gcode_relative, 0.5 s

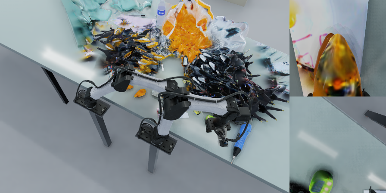R 150 -480 134, 0 1 -100, -58 81 1, 65. L 177 -213 38, 1 -4 -100, -84 -54 1, 48. Camera -410 -376 1157, 46 26 -85, 50 -87 1

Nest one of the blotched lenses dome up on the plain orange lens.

T1 G91 G1 X0.0 Y0.0 Z0.0 A0.0 B0.0 C0.0 S65.9
T2 G91 G1 X-0.3 Y0.4 Z-0.3 A0.0 B0.0 C0.0 S41.1
